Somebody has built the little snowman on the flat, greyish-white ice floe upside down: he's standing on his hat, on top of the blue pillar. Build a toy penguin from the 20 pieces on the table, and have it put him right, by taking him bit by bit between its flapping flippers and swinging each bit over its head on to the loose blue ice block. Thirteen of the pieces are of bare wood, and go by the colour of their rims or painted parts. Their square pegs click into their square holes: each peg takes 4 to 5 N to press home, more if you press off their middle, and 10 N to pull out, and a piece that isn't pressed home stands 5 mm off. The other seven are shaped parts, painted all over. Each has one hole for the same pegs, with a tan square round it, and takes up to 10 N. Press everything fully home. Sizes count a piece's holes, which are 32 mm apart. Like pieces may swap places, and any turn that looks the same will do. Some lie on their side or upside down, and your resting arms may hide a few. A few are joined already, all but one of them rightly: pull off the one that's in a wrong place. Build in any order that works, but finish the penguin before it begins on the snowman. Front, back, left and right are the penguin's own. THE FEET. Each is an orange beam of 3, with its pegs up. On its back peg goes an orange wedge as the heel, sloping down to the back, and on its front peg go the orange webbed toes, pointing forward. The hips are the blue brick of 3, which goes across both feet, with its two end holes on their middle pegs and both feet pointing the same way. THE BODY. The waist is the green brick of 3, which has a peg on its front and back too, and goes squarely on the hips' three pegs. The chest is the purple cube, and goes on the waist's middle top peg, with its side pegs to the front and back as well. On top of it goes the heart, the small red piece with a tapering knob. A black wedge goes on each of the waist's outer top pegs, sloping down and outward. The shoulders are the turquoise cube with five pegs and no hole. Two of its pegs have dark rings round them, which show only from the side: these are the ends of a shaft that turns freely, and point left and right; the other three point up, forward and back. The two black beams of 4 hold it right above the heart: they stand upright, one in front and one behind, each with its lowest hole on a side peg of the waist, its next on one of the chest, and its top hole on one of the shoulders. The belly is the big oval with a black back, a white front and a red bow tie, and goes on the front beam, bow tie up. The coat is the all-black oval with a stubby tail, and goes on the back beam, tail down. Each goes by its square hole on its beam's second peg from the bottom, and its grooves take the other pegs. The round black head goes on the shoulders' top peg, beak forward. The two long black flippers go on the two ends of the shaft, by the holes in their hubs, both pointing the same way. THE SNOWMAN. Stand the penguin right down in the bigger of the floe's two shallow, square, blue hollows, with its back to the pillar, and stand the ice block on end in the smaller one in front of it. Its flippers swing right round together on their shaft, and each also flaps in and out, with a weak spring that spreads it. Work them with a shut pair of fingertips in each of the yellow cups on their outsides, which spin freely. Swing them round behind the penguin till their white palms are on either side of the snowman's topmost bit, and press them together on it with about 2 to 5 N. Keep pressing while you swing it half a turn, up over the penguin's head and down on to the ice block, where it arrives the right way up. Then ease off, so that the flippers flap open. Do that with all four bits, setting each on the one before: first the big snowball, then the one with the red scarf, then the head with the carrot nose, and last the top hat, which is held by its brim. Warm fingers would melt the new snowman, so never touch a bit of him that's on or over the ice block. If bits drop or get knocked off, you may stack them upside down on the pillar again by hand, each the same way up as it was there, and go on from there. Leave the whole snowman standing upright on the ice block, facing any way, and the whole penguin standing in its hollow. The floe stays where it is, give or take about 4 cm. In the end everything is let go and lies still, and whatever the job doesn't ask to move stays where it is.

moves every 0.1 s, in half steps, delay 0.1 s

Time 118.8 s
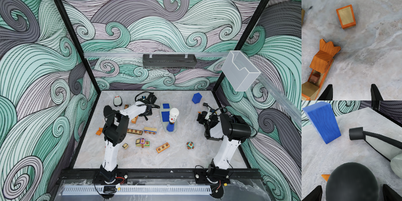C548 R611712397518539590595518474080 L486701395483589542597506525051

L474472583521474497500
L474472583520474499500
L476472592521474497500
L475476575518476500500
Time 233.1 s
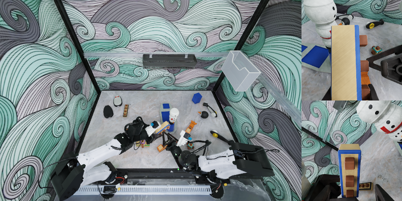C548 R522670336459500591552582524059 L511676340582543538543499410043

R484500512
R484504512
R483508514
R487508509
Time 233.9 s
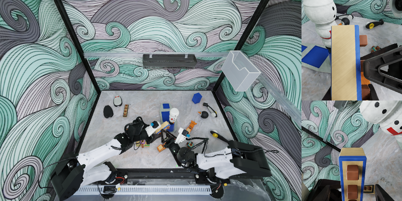C548 R520669339458499591551582524059 L511676339582543538543499410043

R493506501
R492506499
R493506501
R493506501
R493506501
R493506501
R493506501
R493506501
R494506500
R497506500
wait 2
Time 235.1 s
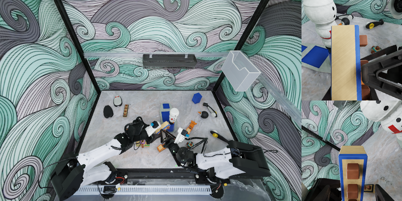C548 R519670339457500590552582524059 L511676339582543538543499410043

hold
R497500505
R495500510
R495498510
R494498511
R493498514
R494498511
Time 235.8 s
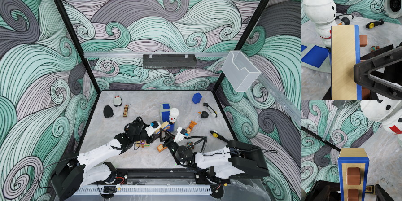C548 R519670341457501591552582524059 L511676339582543538543499410043

R495500507
R497500500
hold
hold
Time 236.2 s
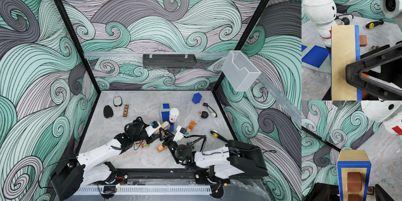C548 R518670342457501590552582524059 L511676339582543538543499410043

hold
R500500500499500498460
R500500500499500498460
R500498500500500500461
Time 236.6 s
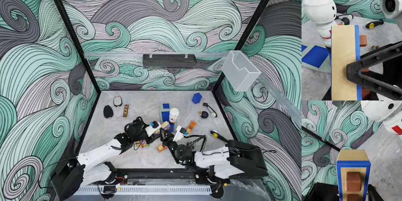C548 R518670342457501590552582524035 L511676339582543538543499410043

R500496500500500500471
R500496500500500500471
R500496500500500500471
hold
R500496500
R501496502
R500496500
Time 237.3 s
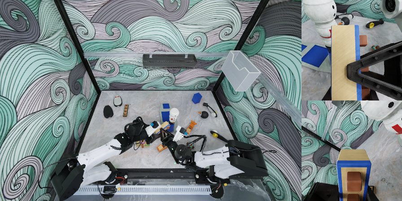C548 R518670342457501590552582523031 L511677339582543538543499410043

hold
hold
hold
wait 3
L501500502501500502517
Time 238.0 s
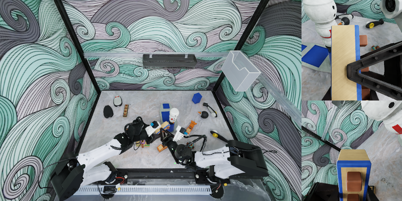C548 R518670342457502590552582523031 L511676339582543538543498410043

L501500502501500502517
L501500502501500502516
R503496500 L500506500
R503496500 L499510498
